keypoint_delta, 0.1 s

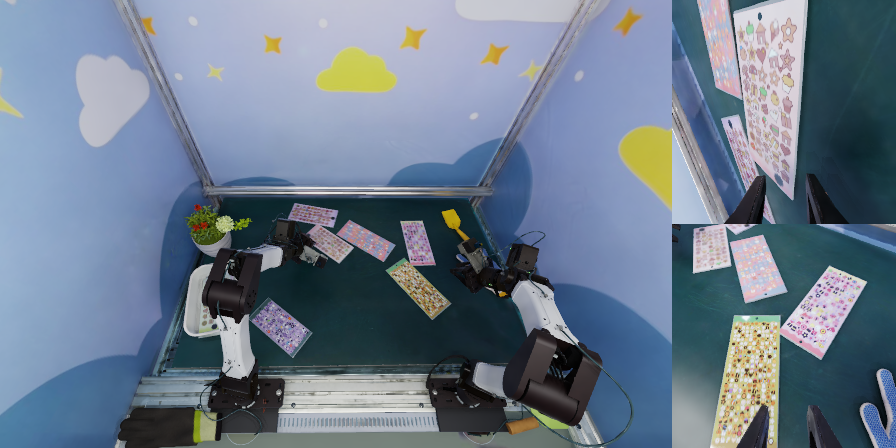R 384 746 435, -45 64 62, 82 2 58, 28. L -85 853 592, 46 69 56, -43 73 -54, 30. Camera 893, 1 77 64, 100 -1 0

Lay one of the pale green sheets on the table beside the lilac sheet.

R500495496505504498498504493 L487464476478518482463522508
